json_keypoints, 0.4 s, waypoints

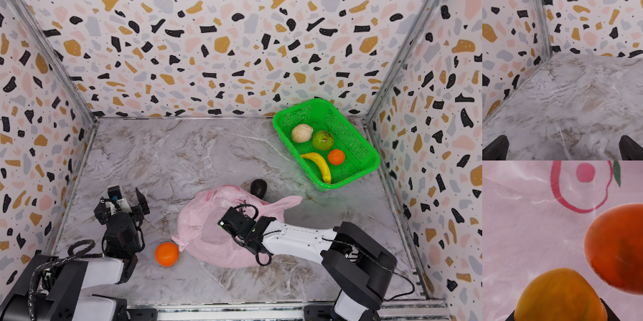R 240 -48 30, 40 7 -91, 15 -99 0, 56. L 332 335 122, 91 37 -18, 36 -93 -9, 94. Camera -82 -14 924, 56 -2 -83, -2 -100 1
{"right": {"points": [192.0, -56.2, 139.6, 234.7, -10.8, 30.2, 246.3, -85.7, 30.0]}, "left": {"points": [222.3, 290.6, 143.9, 352.1, 282.0, 117.2, 311.0, 388.1, 127.1]}}

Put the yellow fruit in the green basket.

{"right": {"points": [229.8, -88.2, 272.9, 279.7, -62.2, 165.4, 285.9, -97.7, 165.8]}, "left": {"points": [222.3, 290.6, 144.0, 352.2, 282.1, 117.4, 311.0, 388.1, 127.3]}}
